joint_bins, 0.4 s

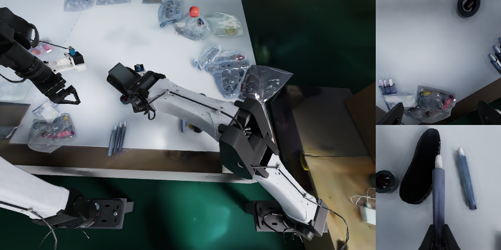R joints 56 146 133 -50 20 36, 382 153 59, 52 17 -84, 26 -96 -3, 14. L joints 16 107 96 -74 3 58, 358 405 138, 9 -2 -100, -66 -75 -4, 94. Camera 51 -3 554, 42 1 -91, 1 -100 -1

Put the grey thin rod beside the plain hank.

128 130 120 138 130 129 28 128 128 128 128 128 128 255
